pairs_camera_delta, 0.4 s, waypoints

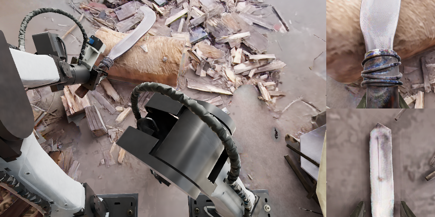R -7 166 698, -11 9 99, 94 -32 13, 42. L -208 -121 660, 36 -21 91, 83 51 -21, 29. Camera 725, 2 -36 -93

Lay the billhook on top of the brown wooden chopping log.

R: position x=+1 y=-3 z=-10 grip=+1 | L: position x=-12 y=+24 z=+19 rotation rx=-4.5 ry=-3.3 rz=+1.3 grip=+31
